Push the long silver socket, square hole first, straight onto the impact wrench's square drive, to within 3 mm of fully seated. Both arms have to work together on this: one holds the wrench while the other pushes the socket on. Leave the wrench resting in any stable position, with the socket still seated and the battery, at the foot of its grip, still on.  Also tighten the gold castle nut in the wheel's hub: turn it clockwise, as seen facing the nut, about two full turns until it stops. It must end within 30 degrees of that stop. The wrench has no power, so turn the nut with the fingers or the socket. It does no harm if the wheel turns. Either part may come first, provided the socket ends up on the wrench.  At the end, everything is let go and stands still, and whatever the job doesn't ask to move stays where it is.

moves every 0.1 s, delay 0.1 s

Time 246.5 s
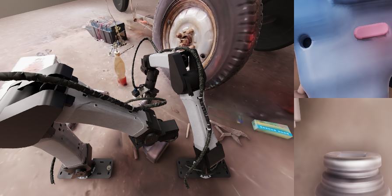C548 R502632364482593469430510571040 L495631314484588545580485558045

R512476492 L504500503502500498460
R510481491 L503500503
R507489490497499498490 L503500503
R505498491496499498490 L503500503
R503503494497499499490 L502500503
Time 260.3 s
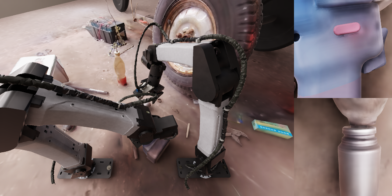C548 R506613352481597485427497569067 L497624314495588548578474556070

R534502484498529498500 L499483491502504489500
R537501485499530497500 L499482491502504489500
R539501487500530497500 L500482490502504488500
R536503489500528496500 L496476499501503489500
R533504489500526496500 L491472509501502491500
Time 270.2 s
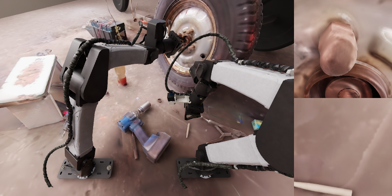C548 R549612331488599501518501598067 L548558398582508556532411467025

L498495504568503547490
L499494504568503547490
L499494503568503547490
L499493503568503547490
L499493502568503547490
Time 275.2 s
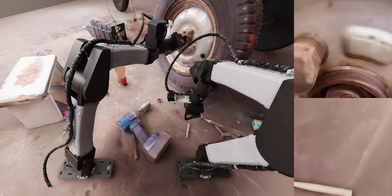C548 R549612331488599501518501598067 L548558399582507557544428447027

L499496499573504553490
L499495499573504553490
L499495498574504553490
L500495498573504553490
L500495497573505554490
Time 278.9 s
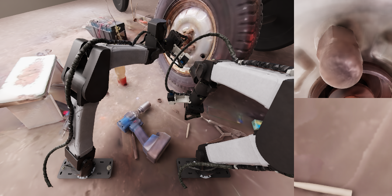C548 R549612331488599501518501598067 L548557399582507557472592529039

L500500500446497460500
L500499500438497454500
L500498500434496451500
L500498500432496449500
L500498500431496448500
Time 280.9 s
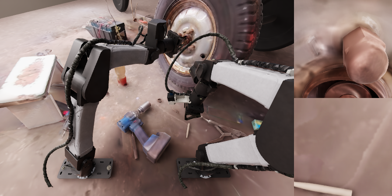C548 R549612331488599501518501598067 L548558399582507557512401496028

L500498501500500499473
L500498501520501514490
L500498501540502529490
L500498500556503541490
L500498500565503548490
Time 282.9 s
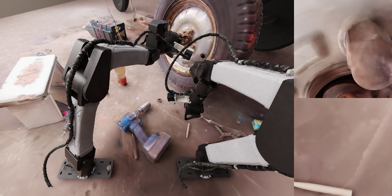C548 R549612331488599501518501598067 L548558401580506560485598509028

L502498496517505514513
L502499496510505508511
L501498497506503505500
L501497498504502503500
L500498499503502502500
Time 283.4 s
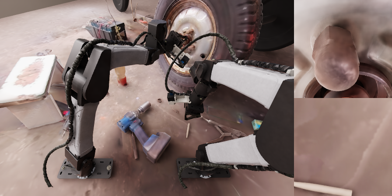C548 R549612331488599501518501598067 L548558400581507558472592528039

L500497499483500487500
L500497500463499472500
L500497500446497459500
L500497500437497453500
L500496500432497449500
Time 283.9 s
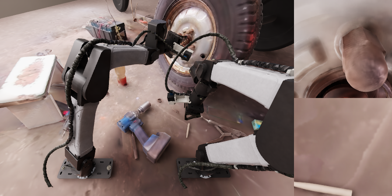C548 R549612331488599501518501598067 L548558400582507557493600498039

L500497500430496448500
L500496500429496447500
L500496500428496446500
L500495500428496446500
L500495500429496446500
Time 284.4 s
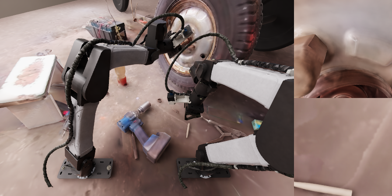C548 R549612331488599501518501598067 L548559399582507557540563434039

L500495500429496446500
L500495500429496446500
L500495501429496446500
L500495500429496446500
L500495501429496447500
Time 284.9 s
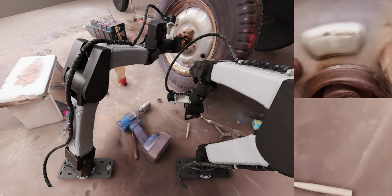C548 R549612331488599501518501598067 L548559399582508557554455429039

L500495501430496447500
L500495501443496456500
L500494501456497465500
L500494501473498478461
L500494501485498486461
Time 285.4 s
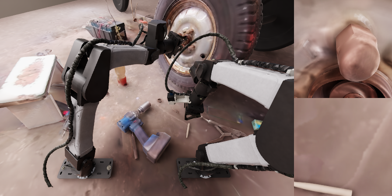C548 R549612331488599501518501598067 L549558399582508557519403487034

L499497501491498493473
L499497502495499496473
L499497502497499497473
L499497502516500511490
L499497502534500524490
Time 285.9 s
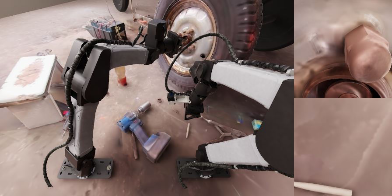C548 R549612331488599501518501598067 L549558399582507557512401495028

L499497502550501536490
L499497501558502542490
L499496501562502545490
L499496501564503546490
L499495501566503547490
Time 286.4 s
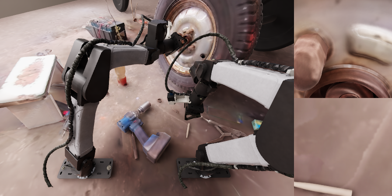C548 R549612331488599501518501598067 L549558399582507557545430444028

L500495500566503548490
L500495500566504548490
L500495499566504548490
L501494498566504548490
L501494498566505548490
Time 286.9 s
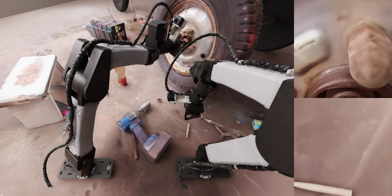C548 R549612331488599501518501598067 L548559400581507559557518420028

L501495497559505543490
L501495496552505539490
L502495496546505535490
L502496496543506533490
L502496495542506532490
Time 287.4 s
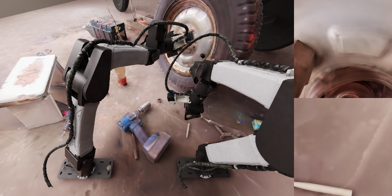C548 R549612331488599501518501598067 L548558401580507560528584453028

L502496495541506532490
L500500500500500500490
L500500500500500500475
L501500500496500497476
L501500500500500500476
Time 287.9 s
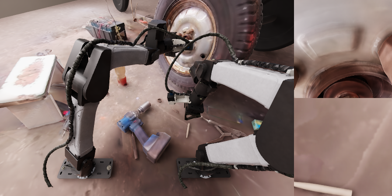C548 R549612331488599501518501598067 L548558401580507560512595473025

L501500500500500500476
L501500500500500500515
L501500500500500500515
L501500500500500500514
hold
hold
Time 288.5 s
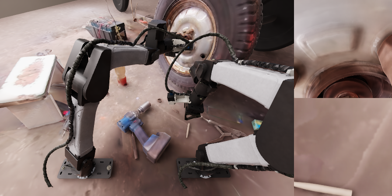C548 R549612331488599501518501598067 L548558401580507559512596473039

hold
L492499494
L485498489
L480498485
L484494490
L488494492
L490497493
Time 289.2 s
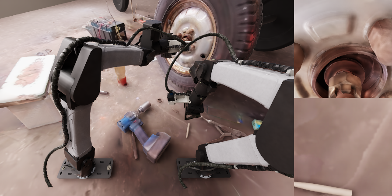C548 R549612331488599501518501598067 L542558397580508560511595472039

L490501493
L490499494
L491496495
L492496495
L492497495
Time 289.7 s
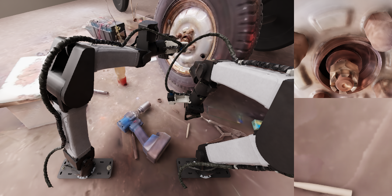C548 R549612331488599501518501598067 L539558394580508560511595472039

L493498495
L495499497
L497498499
hold
hold
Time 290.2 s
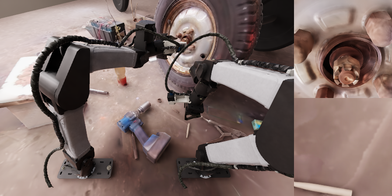C548 R549612331488599501518501598067 L537557393580508559512595472039

hold
hold
hold
hold
hold
hold
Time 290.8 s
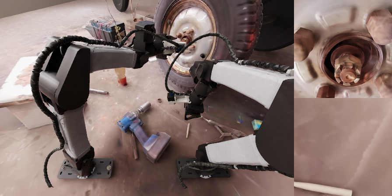C548 R549612331488599501518501598067 L537557393580507559512595473039

hold
hold
hold
hold
hold
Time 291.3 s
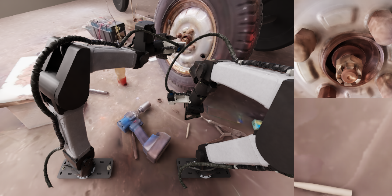C548 R549612331488599501518501598067 L537557393580506559512596473039

hold
hold
hold
hold
hold
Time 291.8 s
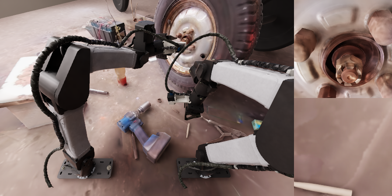C548 R549612331488599501518501598067 L537557393580506559512596473039

done
